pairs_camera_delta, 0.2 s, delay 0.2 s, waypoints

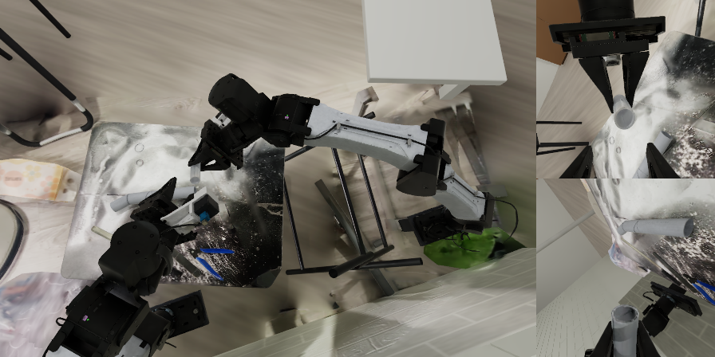R -154 -31 576, -79 46 41, 61 52 60, 20. L -172 25 528, 11 -70 70, 53 64 55, 50. Camera 749, 0 -23 -97

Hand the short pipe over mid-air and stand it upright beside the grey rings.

R: position x=-11 y=-4 z=+7 rotation rx=-3.4 ry=-0.8 rz=+2.1 grip=-7 | L: position x=+1 y=+0 z=+4 rotation rx=+3.9 ry=+1.2 rz=-1.3 grip=+1
